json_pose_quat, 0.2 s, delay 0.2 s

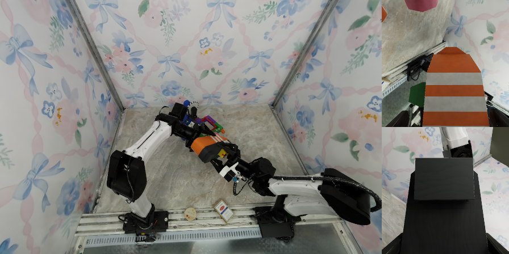R 200 -6 280, 45 85 28, 32 -44 84, 77. L 263 14 260, -21 -89 -41, 33 -46 83, 83. Camera -123 113 859, 62 -3 -78, -5 -100 1
{"right": {"position": [0.200, -0.006, 0.280], "rotation": [0.010, -0.287, -0.527, -0.800], "gripper": 0.077}, "left": {"position": [0.263, 0.014, 0.260], "rotation": [0.514, 0.834, 0.086, -0.182], "gripper": 0.083}}

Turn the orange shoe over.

{"right": {"position": [0.199, -0.007, 0.281], "rotation": [0.009, -0.288, -0.525, -0.801], "gripper": 0.036}, "left": {"position": [0.267, 0.002, 0.257], "rotation": [0.518, 0.835, 0.093, -0.160], "gripper": 0.084}}
